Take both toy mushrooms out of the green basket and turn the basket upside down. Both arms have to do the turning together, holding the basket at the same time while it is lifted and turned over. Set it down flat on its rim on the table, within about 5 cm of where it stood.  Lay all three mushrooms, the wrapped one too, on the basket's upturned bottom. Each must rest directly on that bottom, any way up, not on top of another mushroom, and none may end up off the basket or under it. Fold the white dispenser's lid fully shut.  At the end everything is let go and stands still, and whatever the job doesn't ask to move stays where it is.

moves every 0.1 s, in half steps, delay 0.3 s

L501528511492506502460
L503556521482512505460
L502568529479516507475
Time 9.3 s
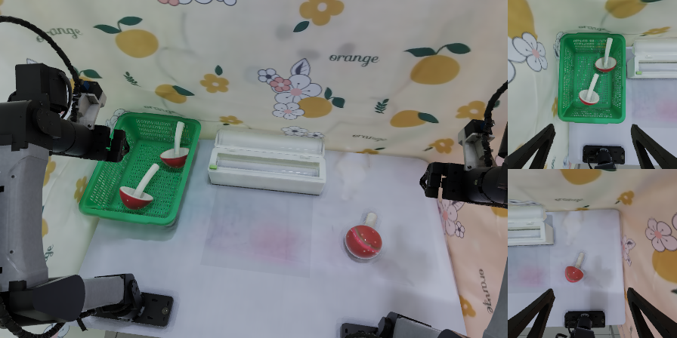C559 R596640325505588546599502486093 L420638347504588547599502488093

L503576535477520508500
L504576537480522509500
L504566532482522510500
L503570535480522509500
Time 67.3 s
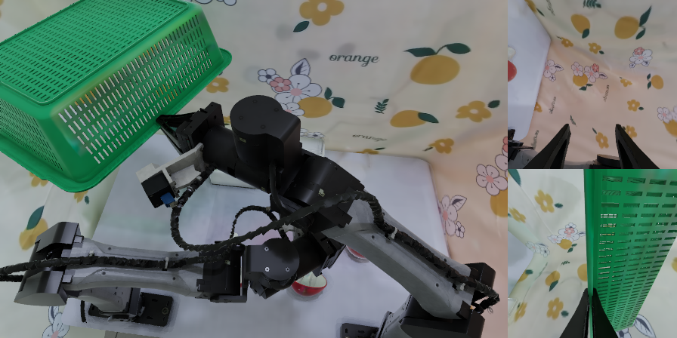C559 R464592327414510550495401510005 L543633299587509549504401512056

R453570526501464506496 L457520467506514519500
R458576527501466506496 L458520468508514519500
R462578527503468505496 L461518474508512519500
R466584525505470504496 L460522476510512518500
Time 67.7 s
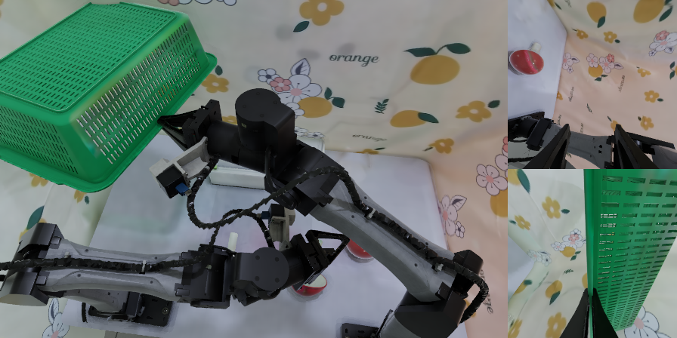C559 R461601333408509539495401511005 L538639292589523539520403511056

R469562514505474504496 L470510487508508511500
R471566514506476503496 L469512489509508513500
R474570514507478505496 L468514492509508513500
R475584521509478504496 L465520490511512517500
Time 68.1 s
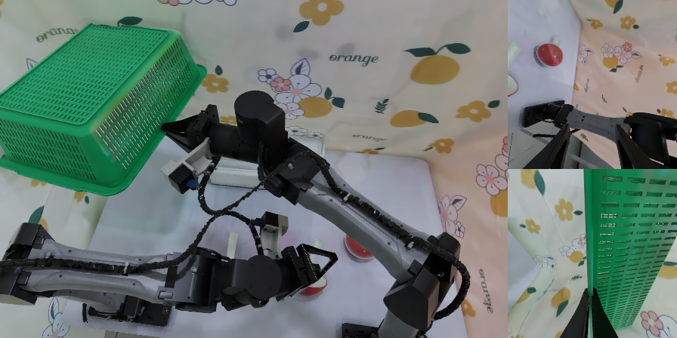C559 R458613339405510529494401513005 L532646286588536530535407509056

R476574518505482502496 L474506494509508509500
R476580518505484502496 L473506496510508510500
R478582514507484501496 L470508500511508512500
R479590516508484502496 L467508502510510515500
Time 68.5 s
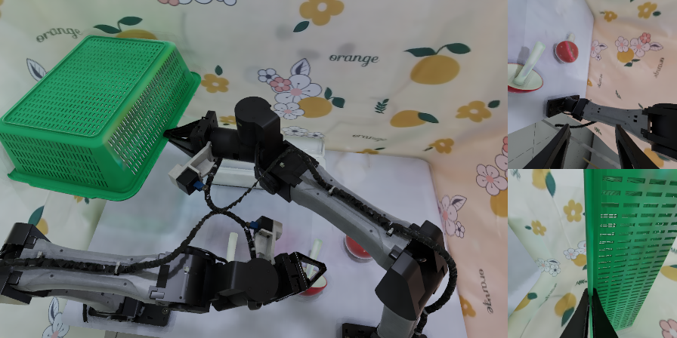C559 R457620342403508523494401511005 L528651284585546525546411507056

R483580514507486501496 L475496504511506508500
R483588514504488500496 L475492509511506508500
R484590513507488501496 L474490512512506509500
R484598513508486502496 L471488514513508511500
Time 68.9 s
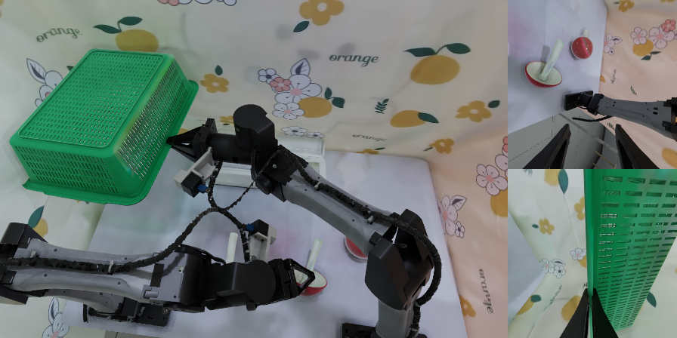C559 R455633346402509519493401510005 L522657282579558519559419503056

R485586510507488501496 L481476515512506505500
R488590511506490499496 L478478519512506505500
R487590509507492501496 L475484521512506509500
R488598511510492501496 L468490524512506514500
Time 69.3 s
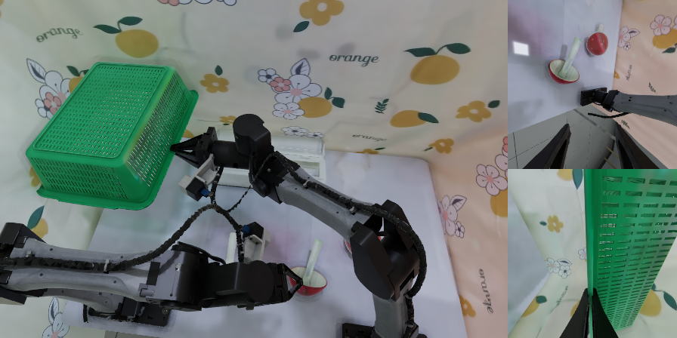C559 R454642348402509517493401509005 L517662280572567516568427500056

R489586508507494501496 L480484522511504508500
R490594507504494500496 L477484524512504509500
R492594507506496499496 L473484526511506512500
R493602508509496500496 L469486531513506516500
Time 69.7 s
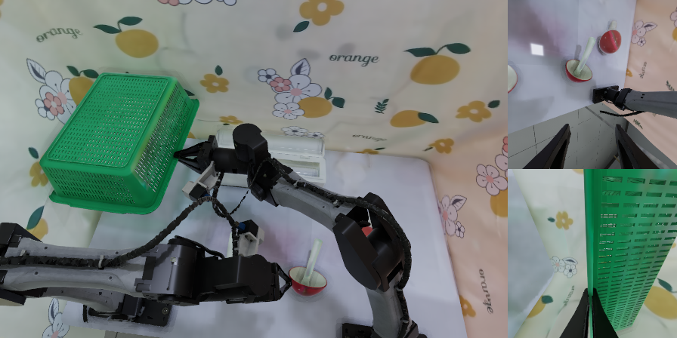C559 R453655351402509517492401507005 L511664281563576513577437496056

R495592507506496499496 L479486528512504509500
R497598506503498496496 L473492526512506514500
R497600504504498495496 L466494530511506519500
R497602504505498497496 L462492534510506522500
